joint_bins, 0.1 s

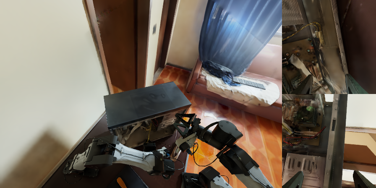R joints 31 35 41 -13 -27 -96, 186 -147 340, 52 85 -11, 1 12 99, 81. L joints -87 126 92 -65 -52 -8, 150 -27 80, 78 13 -61, -61 -4 -79, 54. Camera -103 10 804, 69 5 -72, 10 -99 3

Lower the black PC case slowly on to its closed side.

128 128 128 132 126 130 226 128 132 133 125 124 126 151
